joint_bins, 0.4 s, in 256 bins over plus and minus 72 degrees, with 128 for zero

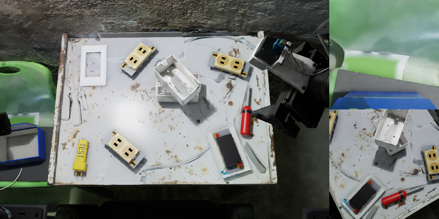R joints 40 76 86 -67 -12 -18, 220 -169 936, 27 51 -82, 88 -47 0, 95. L joints 31 155 45 49 12 18, 318 551 434, 52 7 -85, 16 -99 1, 12. Camera -1 -8 1504, 31 4 -95, 1 -100 -3

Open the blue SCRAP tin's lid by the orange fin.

128 128 128 128 128 128 255 128 128 128 128 128 128 27
